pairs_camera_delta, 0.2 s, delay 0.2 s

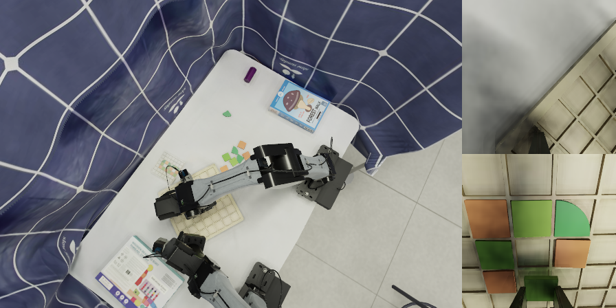R -100 169 932, 2 24 97, 88 -47 10, 24. L -144 286 911, -33 -9 94, 24 -97 -1, 0. Camera 974, 0 -26 -97

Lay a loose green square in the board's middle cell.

R: position x=-3 y=+5 z=+0 rotation rx=-1.2 ry=-1.1 rz=+0.2 grip=-6 | L: position x=+6 y=+8 z=+7 rotation rx=-1.1 ry=+1.4 rz=-0.5
